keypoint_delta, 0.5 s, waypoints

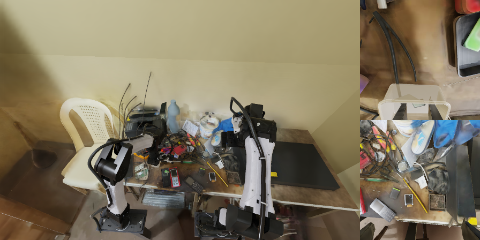R 229 537 370, 0 90 44, 100 2 -4, 92. L -163 825 425, -2 100 -3, -6 -3 -100, 21. Camera 845, -1 72 69, 100 2 0

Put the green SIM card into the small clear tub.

R500500500 L502491503503501510502499502
